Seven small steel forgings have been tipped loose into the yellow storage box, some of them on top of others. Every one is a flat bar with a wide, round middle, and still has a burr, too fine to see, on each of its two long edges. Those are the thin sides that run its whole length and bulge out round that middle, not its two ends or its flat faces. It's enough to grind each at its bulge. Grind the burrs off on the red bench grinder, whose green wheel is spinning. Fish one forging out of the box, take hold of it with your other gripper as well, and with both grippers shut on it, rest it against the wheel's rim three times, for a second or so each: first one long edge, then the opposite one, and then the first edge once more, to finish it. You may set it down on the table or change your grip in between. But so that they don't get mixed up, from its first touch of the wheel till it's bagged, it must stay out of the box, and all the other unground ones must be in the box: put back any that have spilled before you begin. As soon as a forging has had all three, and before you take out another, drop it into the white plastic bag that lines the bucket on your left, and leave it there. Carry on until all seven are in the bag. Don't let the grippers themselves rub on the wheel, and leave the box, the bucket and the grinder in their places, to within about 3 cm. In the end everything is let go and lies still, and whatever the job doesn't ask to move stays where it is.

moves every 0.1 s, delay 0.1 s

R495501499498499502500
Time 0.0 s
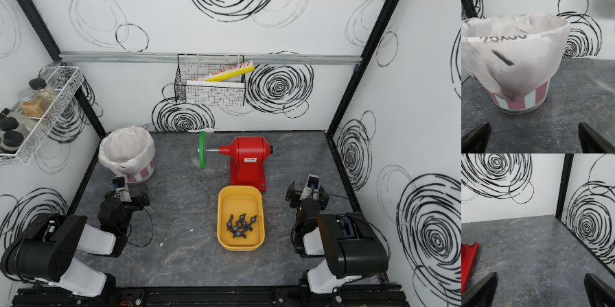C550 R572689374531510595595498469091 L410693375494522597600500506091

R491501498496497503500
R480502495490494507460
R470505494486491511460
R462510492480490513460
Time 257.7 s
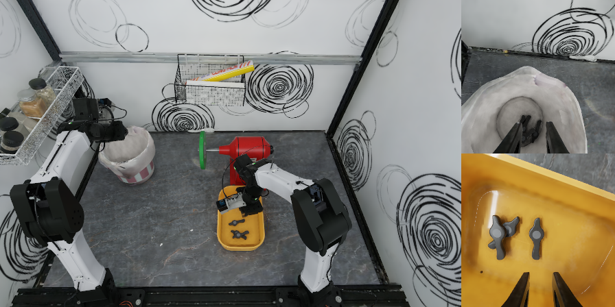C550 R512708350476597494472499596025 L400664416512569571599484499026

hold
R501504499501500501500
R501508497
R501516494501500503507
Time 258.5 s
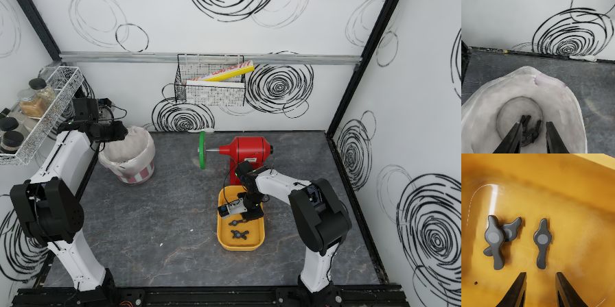C550 R513714349475597495472498596031 L400664416512569571599484499026

R495510497500500503500
R496512494
R496512493
R497512491
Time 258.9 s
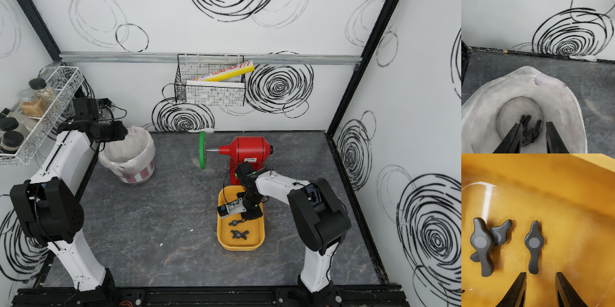C550 R512716351474596498472494596031 L400664416512569571599484499026

R496512490
R496512491
R497510491
R497508491
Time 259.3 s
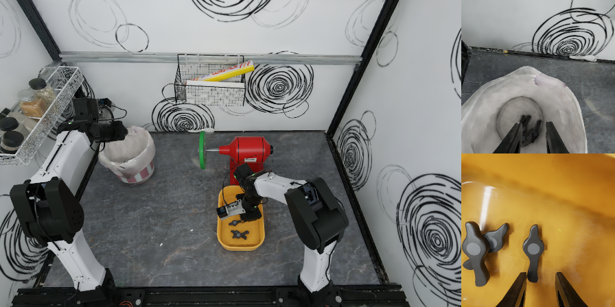C550 R512719351473596498472494596031 L400664416512569571599484499026

R498506491
R498505490
R499505490
R499505490
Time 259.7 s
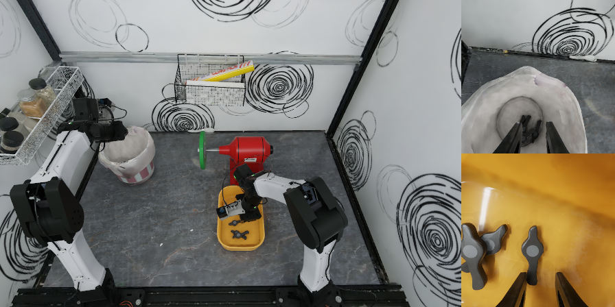C550 R512719350473596498472494596031 L400664416512569571599484499026

R499504492
R498502495
R499500498
R500500498
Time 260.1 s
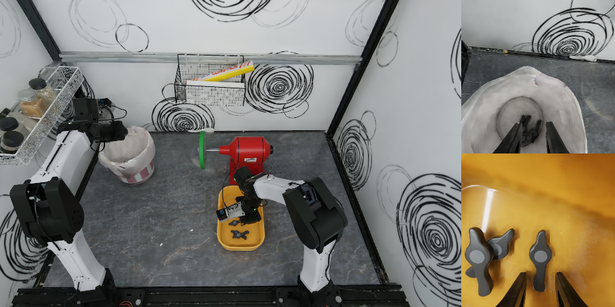C550 R511720349473596496472496596031 L400664416512569571599484499026

hold
hold
hold
hold
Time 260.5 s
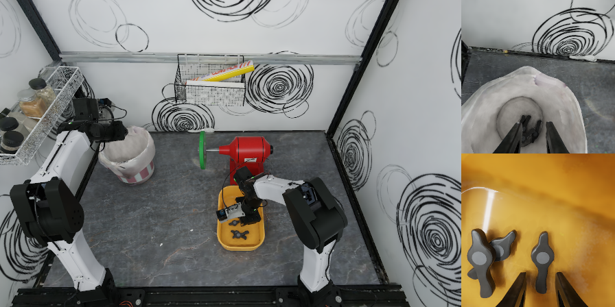C550 R511721348472596496472496596031 L400664416512569571599484499026

hold
hold
hold
hold
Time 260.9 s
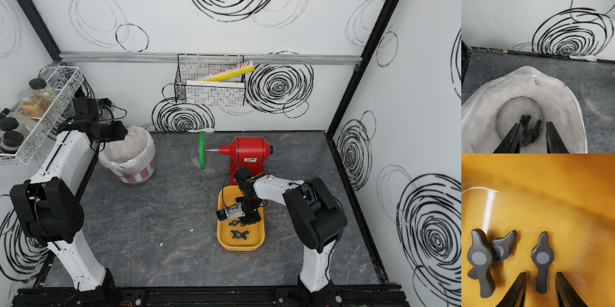C550 R511721348472596496472496596031 L400664416512569571599484499026

hold
hold
hold
hold
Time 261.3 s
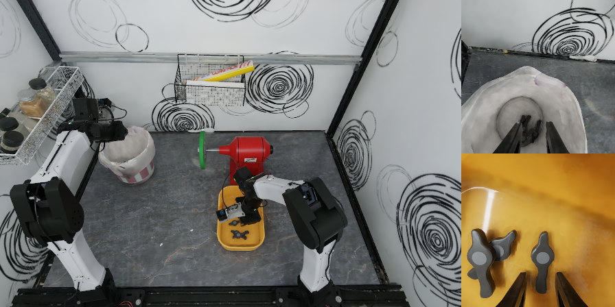C550 R511721348472596496472496596031 L400664416512569571599484499026

hold
hold
hold
hold
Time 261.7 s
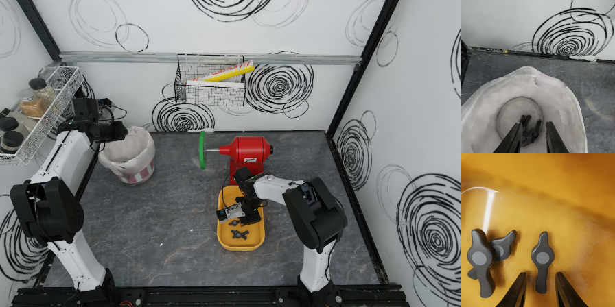C550 R511721348472596496472496596031 L400664416512569571599484499026

hold
hold
hold
hold
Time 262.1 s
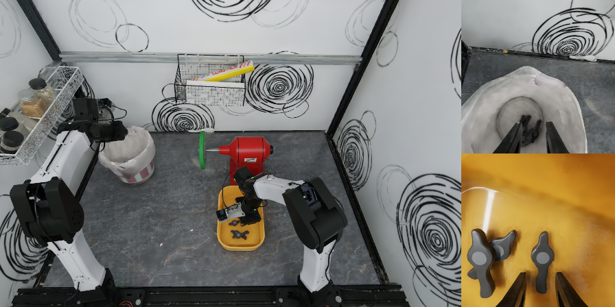C550 R511721348472596496472496596031 L400664416512569571599484499026

hold
hold
hold
hold
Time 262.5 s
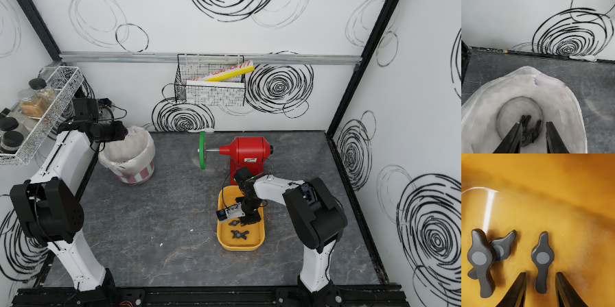C550 R511721348472596496472496596031 L400664416512569571599484499026

hold
hold
hold
hold
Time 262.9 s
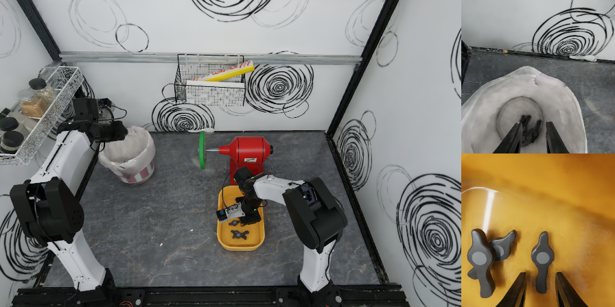C550 R511721348472596496472496596031 L400664416512569571599484499026

hold
R500500501501500500468
R500500501501500500468
R500500500501500500484
